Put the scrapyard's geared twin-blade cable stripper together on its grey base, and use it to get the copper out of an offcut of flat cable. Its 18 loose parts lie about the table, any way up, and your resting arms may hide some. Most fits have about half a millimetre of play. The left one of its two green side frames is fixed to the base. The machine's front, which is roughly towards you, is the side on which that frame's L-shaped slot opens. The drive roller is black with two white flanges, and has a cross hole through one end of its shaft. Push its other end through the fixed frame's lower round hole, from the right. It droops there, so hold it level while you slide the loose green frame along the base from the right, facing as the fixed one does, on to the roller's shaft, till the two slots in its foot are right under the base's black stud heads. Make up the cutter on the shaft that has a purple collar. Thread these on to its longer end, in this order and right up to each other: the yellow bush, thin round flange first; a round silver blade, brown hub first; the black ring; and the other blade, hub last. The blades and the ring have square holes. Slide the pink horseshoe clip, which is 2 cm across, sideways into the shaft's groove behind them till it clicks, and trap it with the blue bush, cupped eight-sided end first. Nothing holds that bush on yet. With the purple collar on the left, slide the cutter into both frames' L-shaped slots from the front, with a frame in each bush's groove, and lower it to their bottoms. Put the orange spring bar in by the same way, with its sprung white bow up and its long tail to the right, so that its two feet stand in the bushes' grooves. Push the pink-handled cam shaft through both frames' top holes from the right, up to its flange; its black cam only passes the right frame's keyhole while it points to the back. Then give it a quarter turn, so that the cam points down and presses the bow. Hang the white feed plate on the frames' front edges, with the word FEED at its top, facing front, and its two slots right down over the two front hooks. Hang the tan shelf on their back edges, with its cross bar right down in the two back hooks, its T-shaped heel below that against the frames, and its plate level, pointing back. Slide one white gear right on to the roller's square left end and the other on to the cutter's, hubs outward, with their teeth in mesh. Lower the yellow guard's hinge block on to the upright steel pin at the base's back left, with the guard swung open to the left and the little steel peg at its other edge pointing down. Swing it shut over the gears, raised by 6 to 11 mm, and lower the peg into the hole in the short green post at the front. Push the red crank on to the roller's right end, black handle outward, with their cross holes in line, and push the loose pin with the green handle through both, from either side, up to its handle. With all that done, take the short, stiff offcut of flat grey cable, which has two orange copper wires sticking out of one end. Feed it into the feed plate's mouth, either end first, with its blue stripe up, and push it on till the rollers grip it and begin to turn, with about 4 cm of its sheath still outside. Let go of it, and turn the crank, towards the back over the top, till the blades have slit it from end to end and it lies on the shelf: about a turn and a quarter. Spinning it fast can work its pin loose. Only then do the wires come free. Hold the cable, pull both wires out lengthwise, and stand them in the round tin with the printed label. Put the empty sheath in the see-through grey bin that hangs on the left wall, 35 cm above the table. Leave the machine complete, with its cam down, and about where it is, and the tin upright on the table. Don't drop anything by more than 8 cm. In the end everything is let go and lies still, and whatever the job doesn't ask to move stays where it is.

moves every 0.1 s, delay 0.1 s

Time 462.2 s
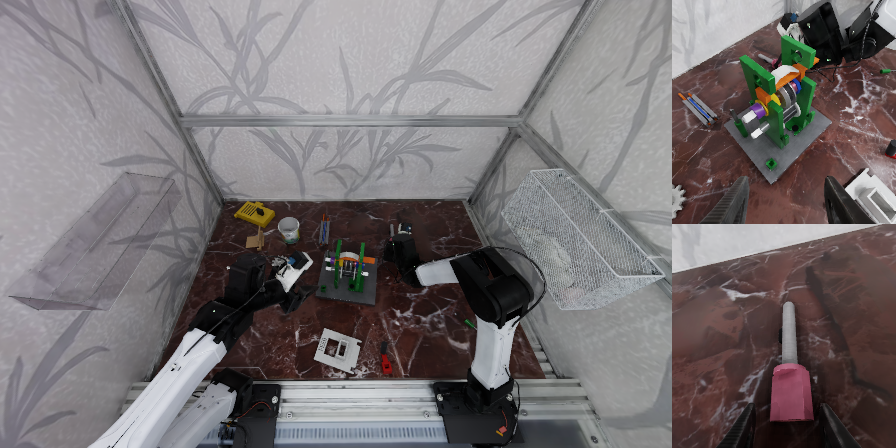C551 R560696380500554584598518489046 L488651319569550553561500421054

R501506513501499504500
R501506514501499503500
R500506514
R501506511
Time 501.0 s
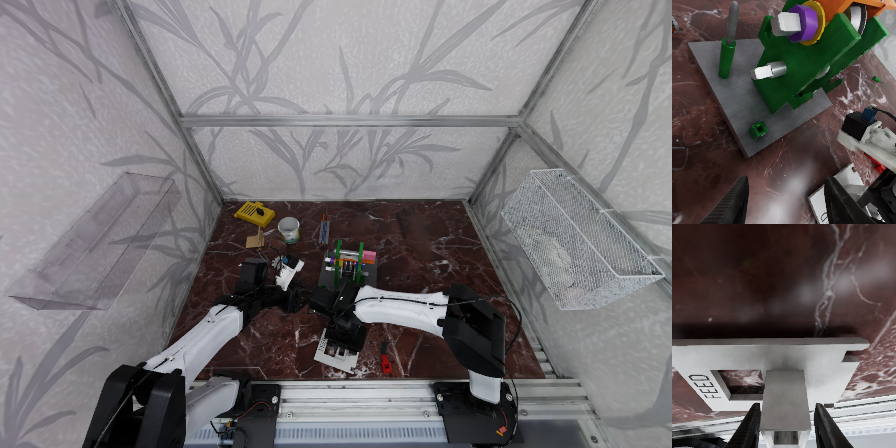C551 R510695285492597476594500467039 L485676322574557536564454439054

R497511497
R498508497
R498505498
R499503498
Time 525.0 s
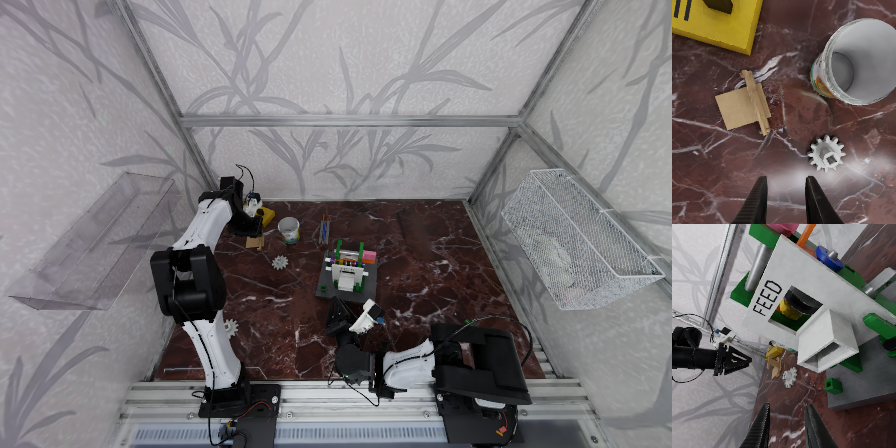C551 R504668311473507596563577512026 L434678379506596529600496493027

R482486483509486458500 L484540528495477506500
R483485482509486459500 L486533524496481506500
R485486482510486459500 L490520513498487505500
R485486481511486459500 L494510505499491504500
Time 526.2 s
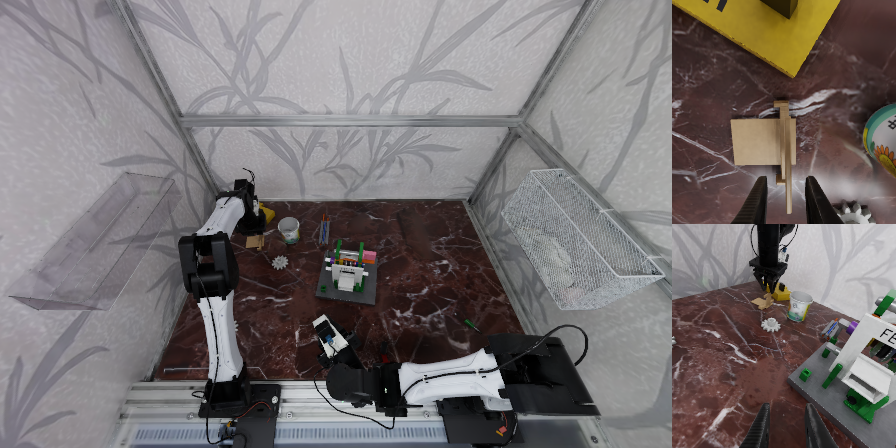C551 R497663296451525584579471555026 L430687386497597526599500511027

R497484479515481466500 L499504499
R498484479516481466500 L499504499
R500484480516480466500 L499504499
R501483479517479467500 L499504499
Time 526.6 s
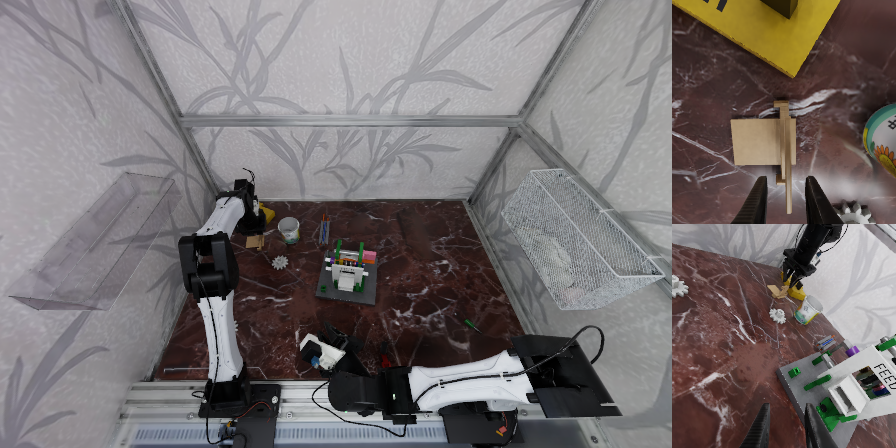C551 R497661289445533577547436560026 L430687386497597526599501511027

R503484479517479468500 L500504499
R505484480517479468500 L500504499
R506485480517478469500 L500504499
R507484480517477469500 L500504499
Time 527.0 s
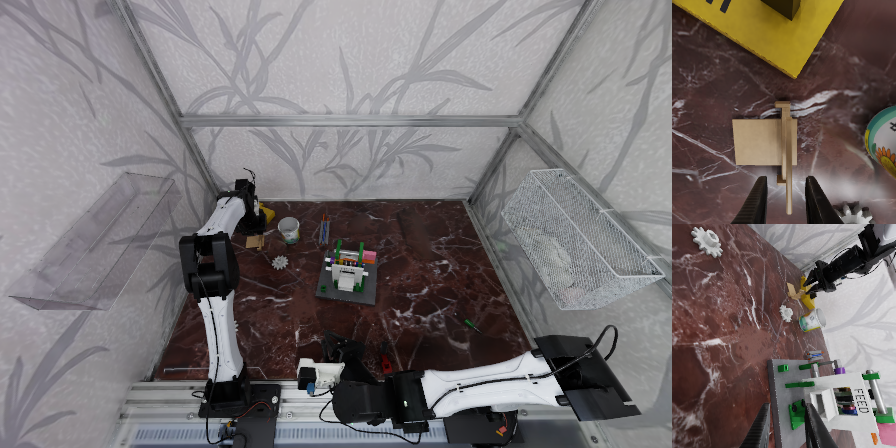C551 R499659284442539572514418556026 L430687386495596526599502512027

R509485480518477469500 L500504499
R510485480518476470500 L500504499
R511486481518476471500 L500504499
R513486482518475471500 L500504499
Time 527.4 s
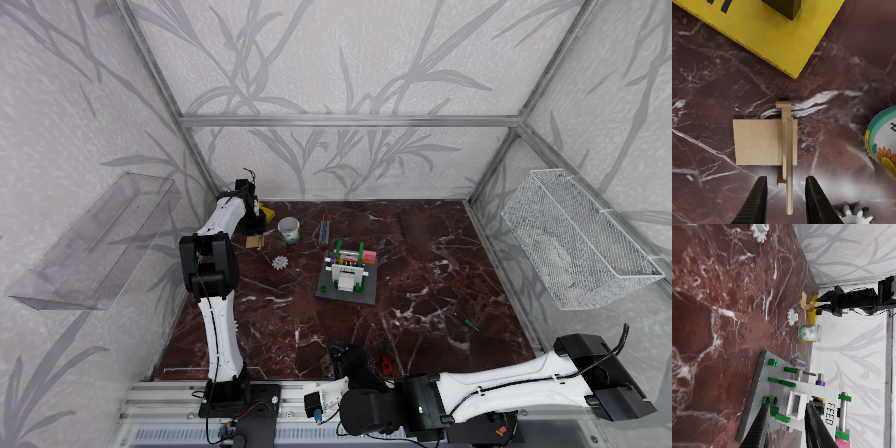C551 R503658279440546565476412540026 L430687386495596526599502512027

R512486484516477475500 L500504499
R511487485514479478500 L500504499
R507489490509486486500 L500504499
R503489493505491492500 L500504499
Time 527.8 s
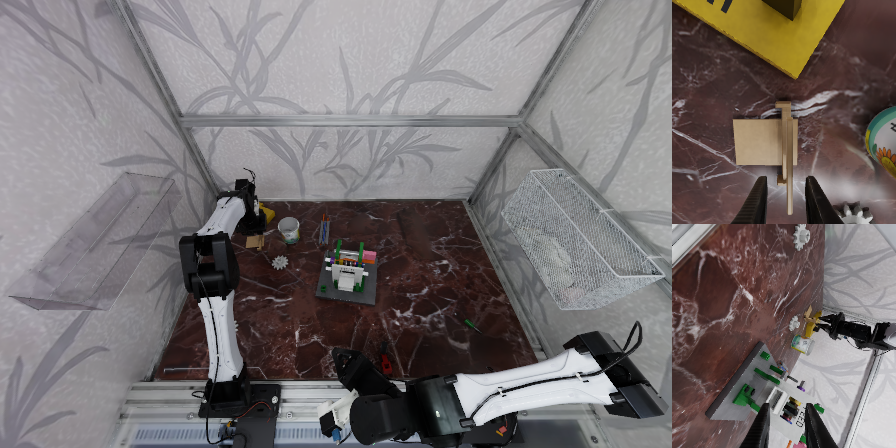C551 R506657275440553560448417520026 L430687386495596526599502512027

R500489496502495497500 L500504499
R499487496501497501500 L500504499
R498486497500498503500 L500503499
R497486497500499504500
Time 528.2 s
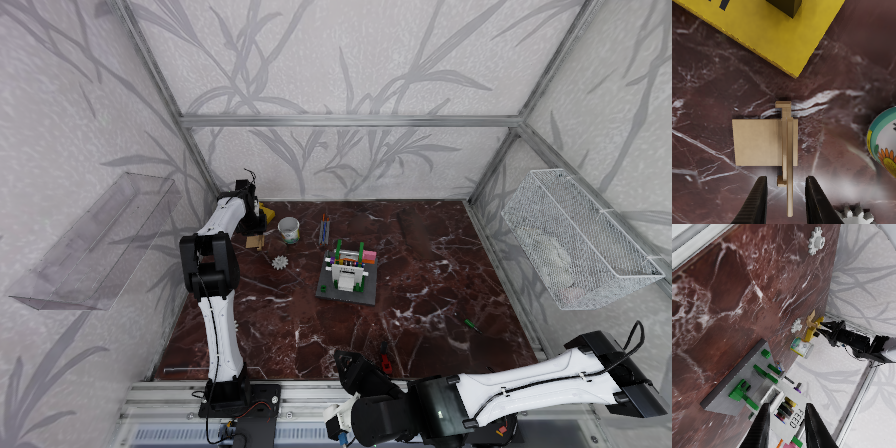C551 R507657275441554559443420517026 L430688386495597525599502512027

R497486497500499504500
R497486497499499504500
R497486497499499504500
R497486497499499504500
R497486497499499504500
R497486497499499504500
R497487498500499504500
R498490498
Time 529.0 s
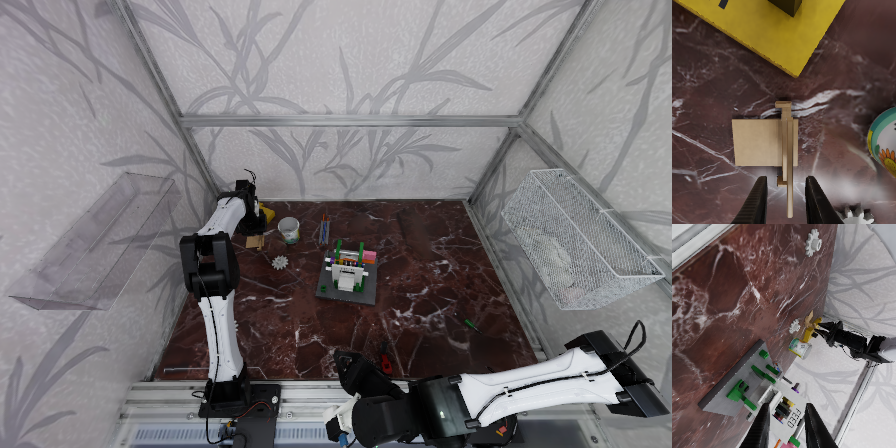C551 R507655274439553559445418516026 L430688386495597525599502512027

R499496499
R499498500
R499498500
R499498500
R499498500
R499498500
R499498500
R499498500
R499498500
R499498501
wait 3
L501508502502500500490
L501514505503500500490
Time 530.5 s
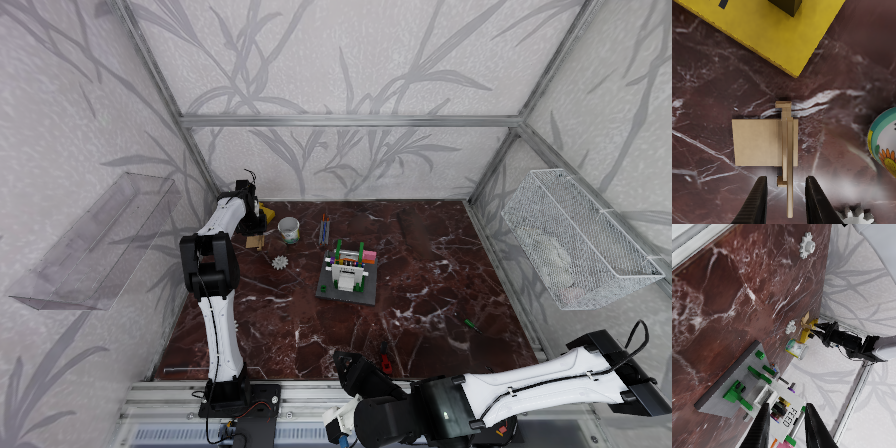C551 R506654274438553558445418516026 L430689386495597525599502512023

L501516507505500500494
L500506511506500500500
L500504512506500500500
L500502513506500500500
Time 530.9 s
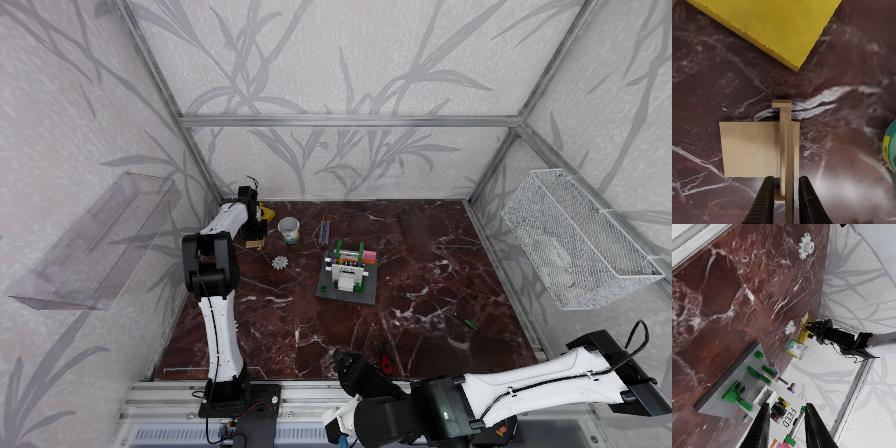C551 R506654274438552558445418516026 L430694386495596526599502512018

L500505510505500500500
L500507508504500500500
L500508507
L500508508
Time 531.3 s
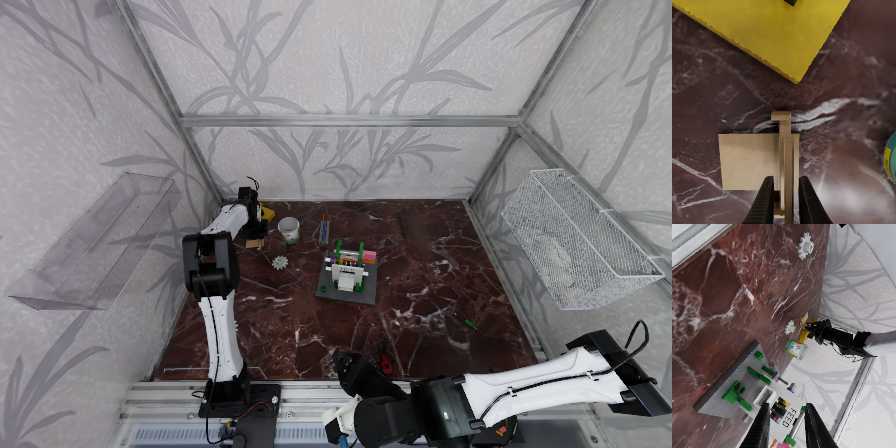C551 R506654274438552558445418516026 L430696388495596529599501512018

L500507507
L500505506
L500502505
L500501504
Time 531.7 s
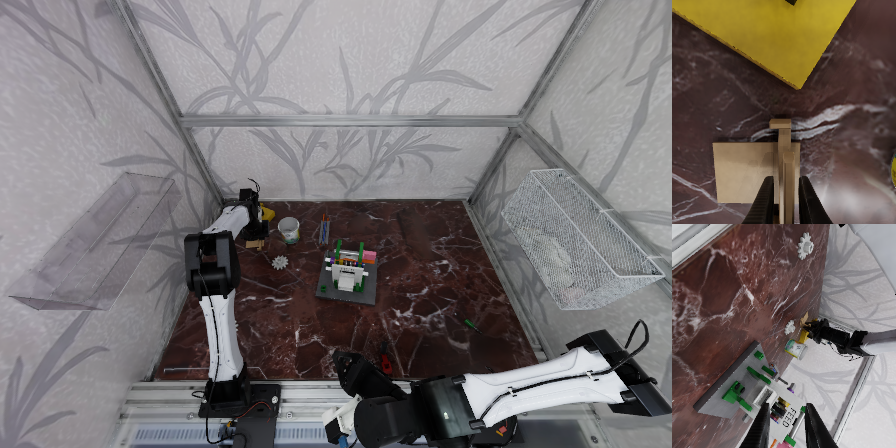C551 R506654274438552558445418516026 L430698389495595530599501512018

L500500504
L500500503
L500500503
L500500503
L500500503
L500500503
L500500503
L500500503
L500500503
L500500502
hold
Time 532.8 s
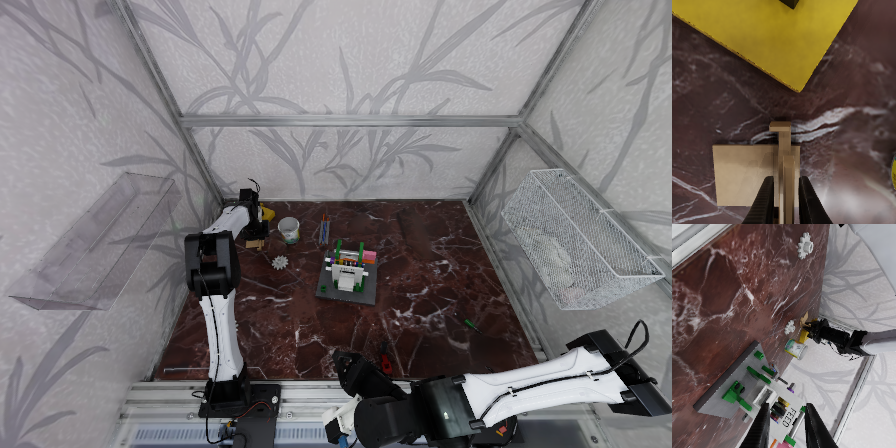C551 R506654274438552558445418516026 L430698389495595530599501512018

hold
hold
hold
L501500500500500500482
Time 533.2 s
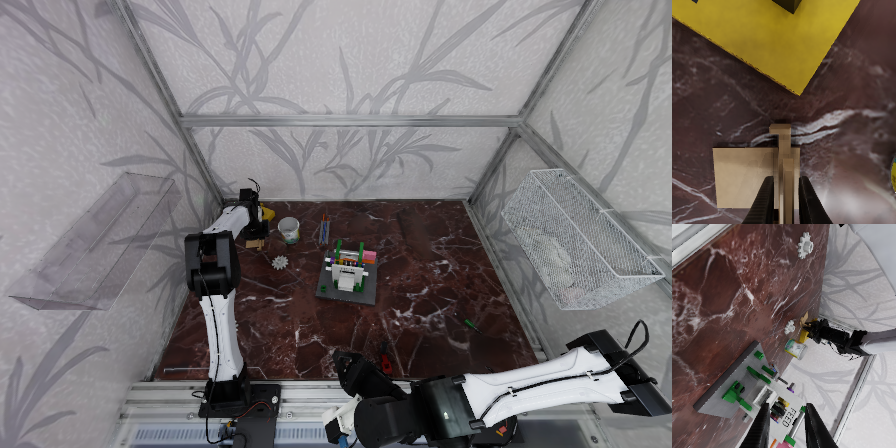C551 R506654274438552558445418516026 L430698389495595531599501512018

L501500500500500500482
L501500500500500500495
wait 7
L500496500
L500492500
L500488500
L500484500
L500484500
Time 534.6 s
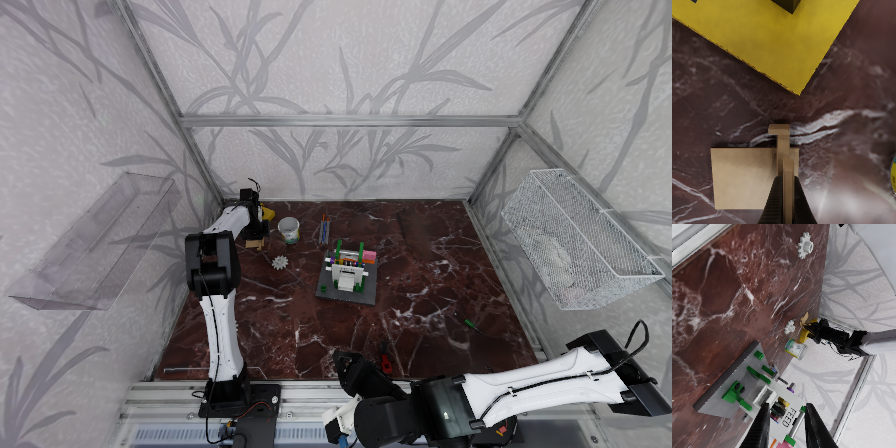C551 R506654274438552558445418516026 L430697389495595530599502513004

L499485502
L499486503
L499486504
L499486505
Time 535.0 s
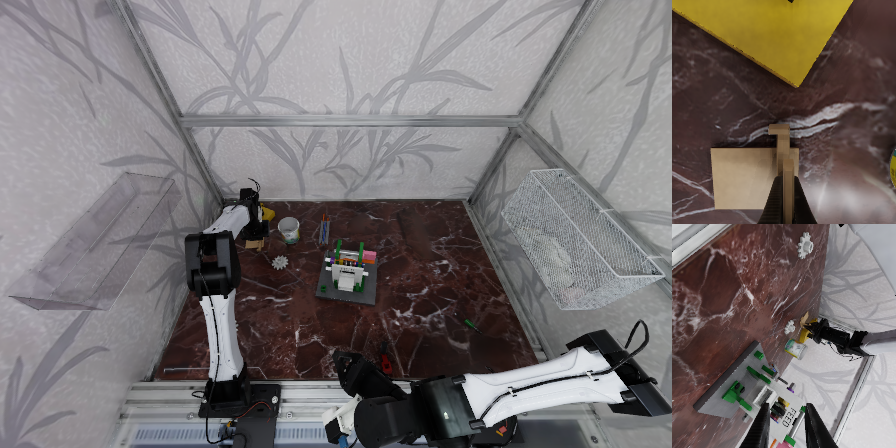C551 R506654274438552558445418516026 L430697388495596529599502512004

L499486505
L499486505
L499486505
L499481505
L499477505
L499474504
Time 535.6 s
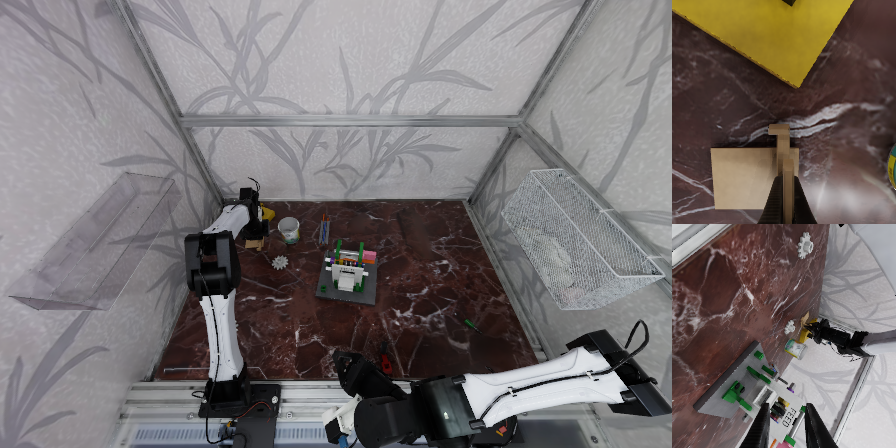C551 R506654274438552558445418516026 L430695389495596529599502513004

L499473503
L499477502
L499480501
L499483502
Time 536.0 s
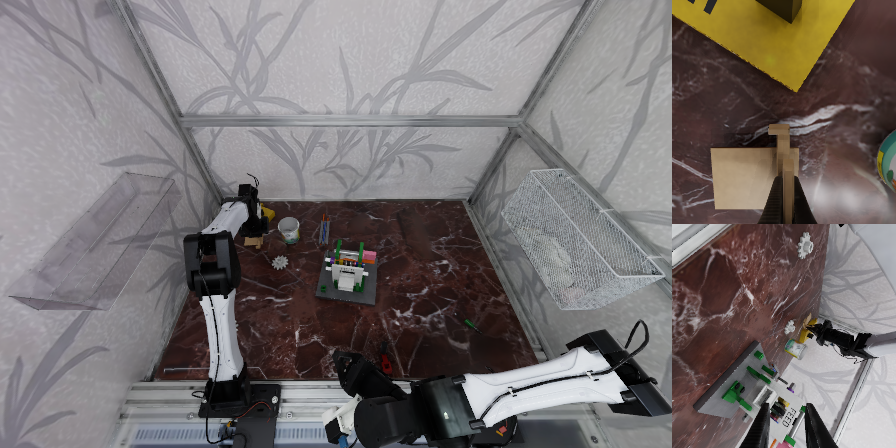C551 R506654274438552558445418516026 L430693389495596529599502513004

L499484502
L499483503
L499483503503500500497
L499483504503500500497
L499483504503500500497
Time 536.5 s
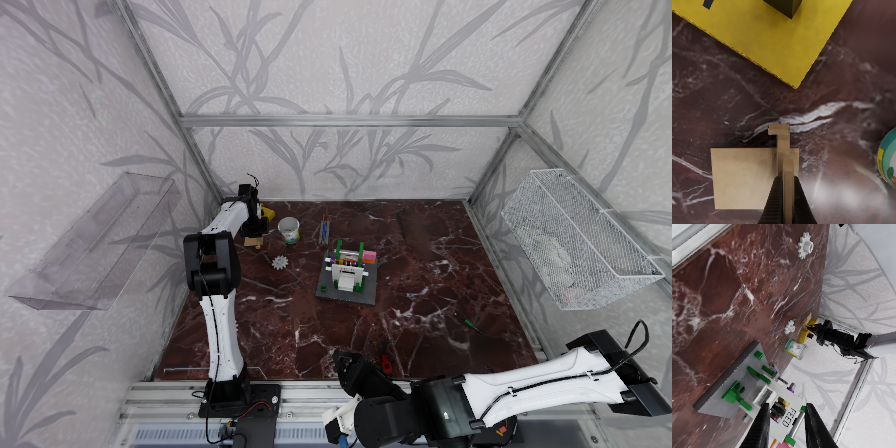C551 R506654274438552558445418516026 L430693388495596528599502513004

L499483504504500500497
L499485504503500500497
L499485503503500500497
L499485503503500500497
L499485504503500500497
L499485504503500500497
L499485504503500500497
L499485504503500500497
L499486503503500500497
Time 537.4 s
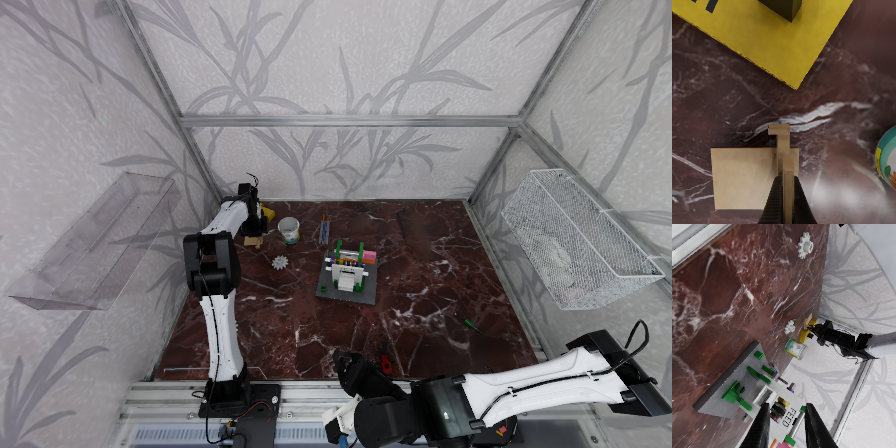C551 R506654274438552558445418516026 L430692389495596528599502513004

L499487503503500500497
L499488502
L499488502
L499488502
L499488502
L499489502
L500489502
L500489502
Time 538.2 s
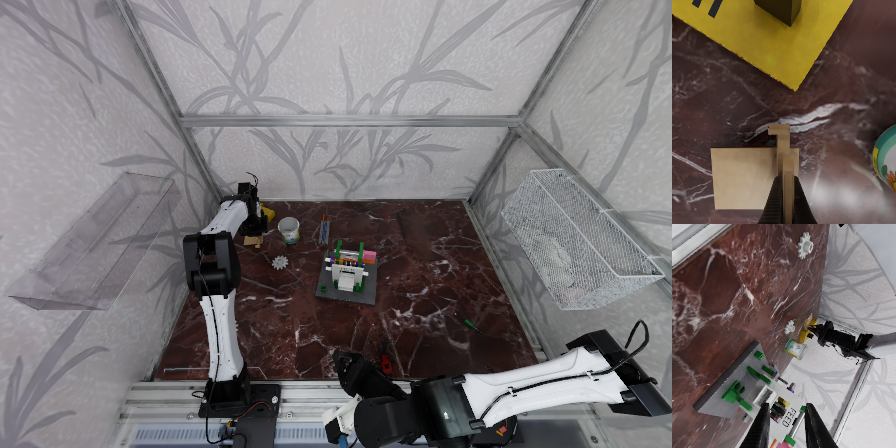C551 R506654274438552558445418516026 L430692389495596528599501512004

L500490502
L500491502
L500491502
L500491502
L500492502
L499494502
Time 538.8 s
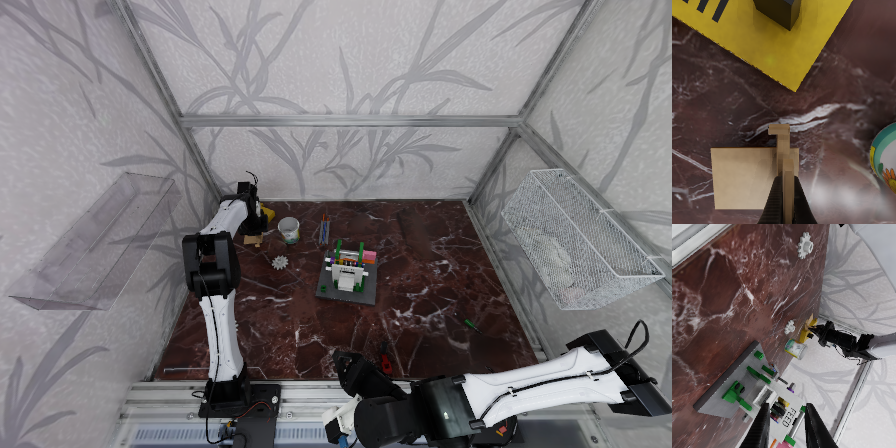C551 R506654274438552558445418516026 L430690389495595530599501512004

L499497501
hold
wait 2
R487504498502497499500 L509487494502497499497
R475508497505494497500 L518474488503494498497
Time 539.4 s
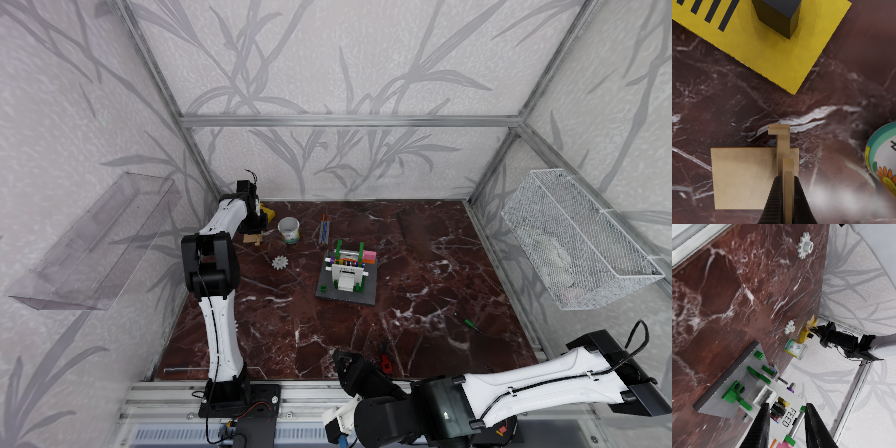C551 R506654274438552558445418515026 L430688389495595531599501513004

R456515496509490496500 L530460476504490495497
R443521496512486495500 L541454468505488493497
R441520509514489497500 L549461460502487490497
R443515521515492500500 L552471457500486487497
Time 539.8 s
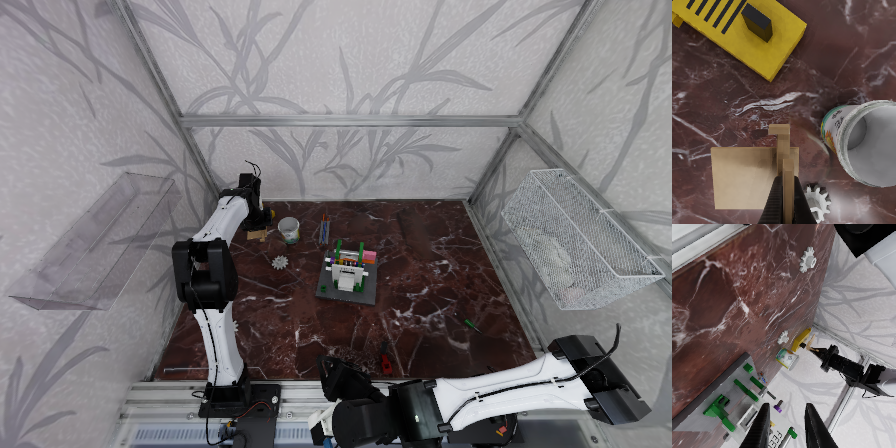C551 R491662275437550559438422500026 L445668380499592539597492521004

R458502534512501504500 L551482453497485485497
R473492542509507507500 L551489448495485484497
R486486539507510508500 L549492444494484483497
R493488535505511507500 L547491442494484483497
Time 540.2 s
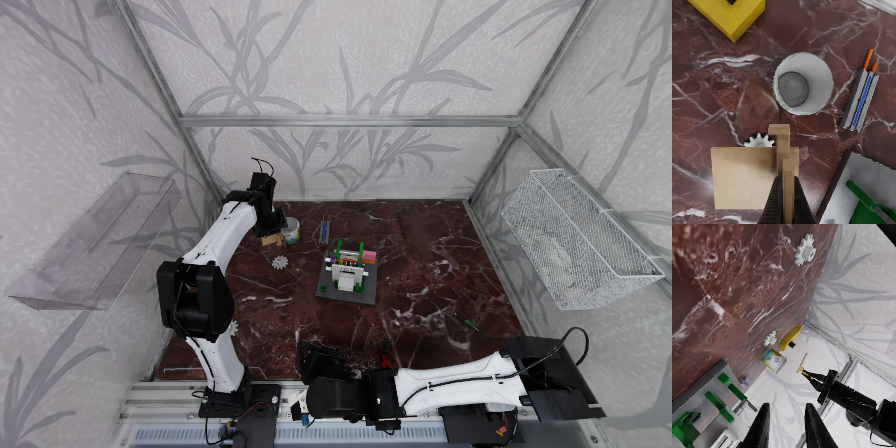C551 R484661287439541567442419497026 L462659364508591540592478532004

R496496522504507504500 L543493438493484482497
R496502511502504501500 L540495436492484482497
R497505505 L535500432489484483496
R497505503 L533503431488484483497
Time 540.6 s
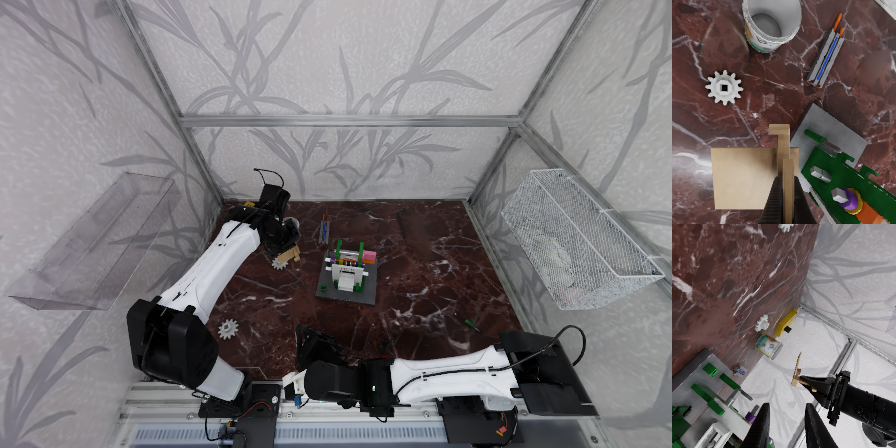C551 R483659290441538571444417498026 L476652343521590539583463542004

R497506502 L527509428486484483497
R497506502 L523512426484483483497
R497506502 L517516428483483484497
R497506502 L514517432483484485497
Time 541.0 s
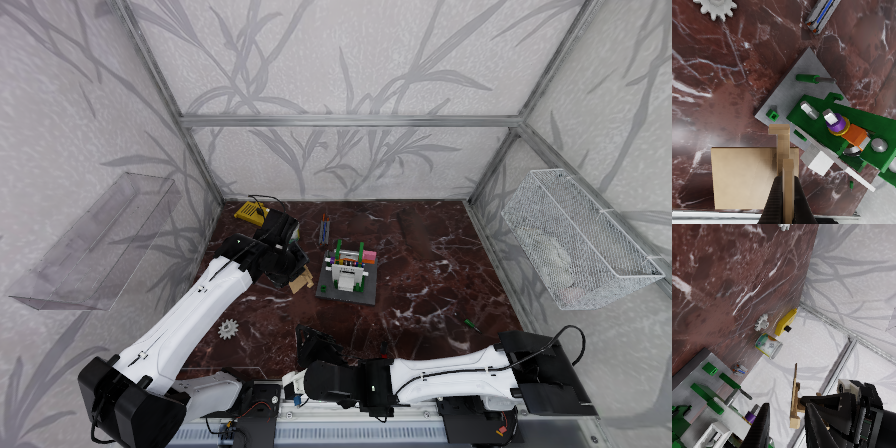C551 R484659290441538571444417498026 L483651322531588535571454553004

R497506502 L508520444483486489497
R497506502 L505521455484487492497
R497506502 L502519475487490496497
R498505502 L500518487490493499497
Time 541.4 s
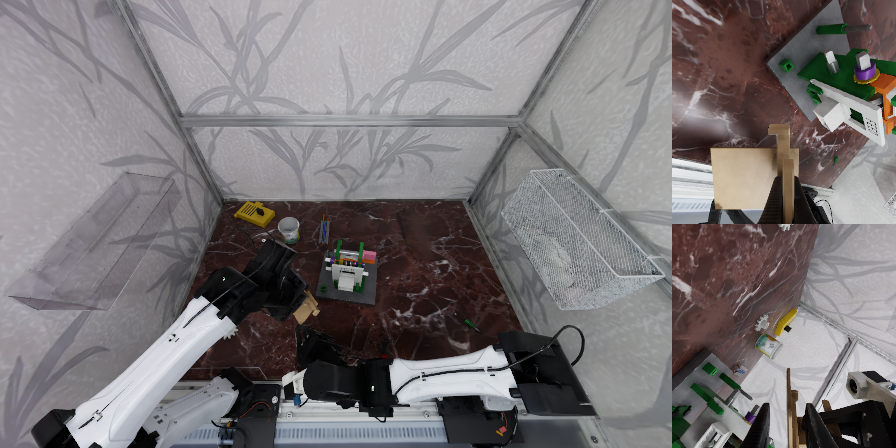C551 R483660290441539571443418498026 L485652306540587529559452565004

R499503502 L500516496492496501497
L500516498494498502497
L499516498494498503497
L499516498495499503497
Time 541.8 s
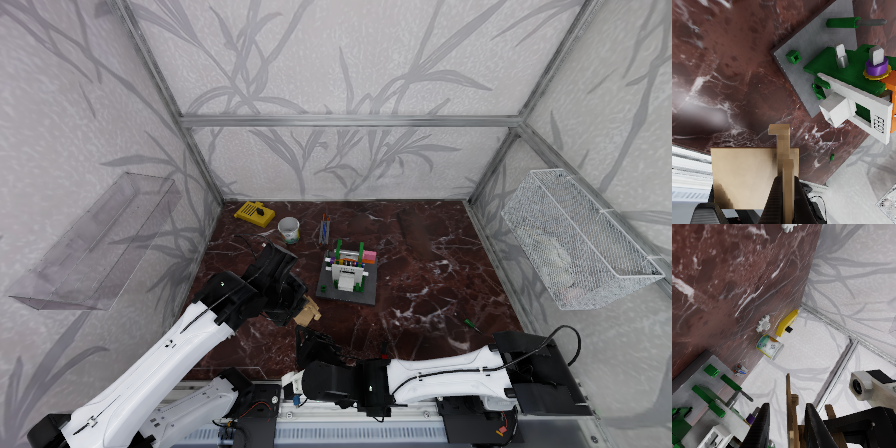C551 R483661290441539571443418498026 L486652306540587528557452567004

L499516499495499503497
L498516499495499503497
L498516499495499503497
L499515499495500503497
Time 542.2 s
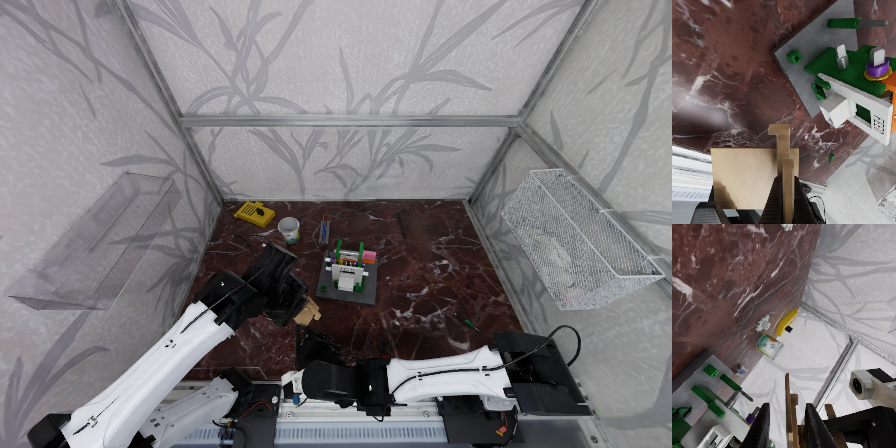C551 R483661291441539571443418498026 L486652306540587528556452567004

L499515498495500503497
L499515498495500503497
L499515499495500503497
L499515499495500503497
L499515499495500503497
L499515499495499503497
L498516499495499503497
L498514499496499503496
L499512500497500503497
L499511500497500503497
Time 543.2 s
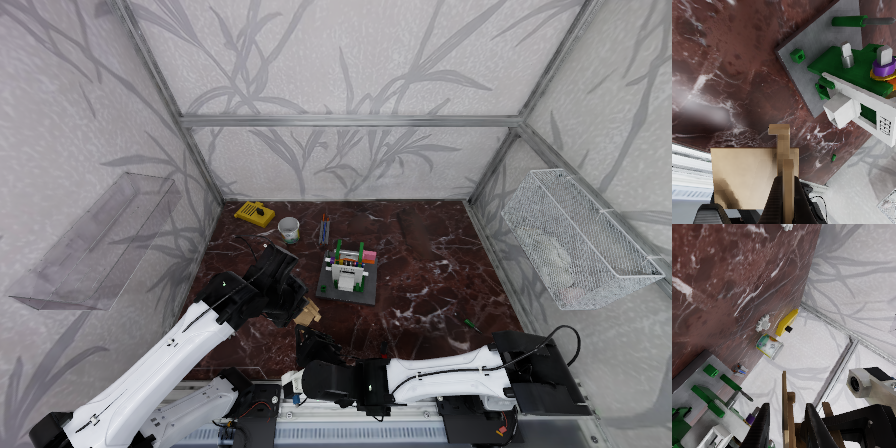C551 R483661291441539571443418498026 L485654305540588527557454568004

L499511500497500503497
L499511500497499503497
L499511500497499503496
L499511500497499503496
L499511500497499502497
L499511501497499502497
L499511501497499502497
L499510500497500503496
L499510500497500503496
L499510500497500503496
L499510501497500502497
L499510500497500502497
L499510500497500503496
R497502506501500499491 L499510500497500503497
R494504511502501498491 L499510500497500503497
R492504513502501498495 L499510500497500503497
R492500509 L499510500497500503496
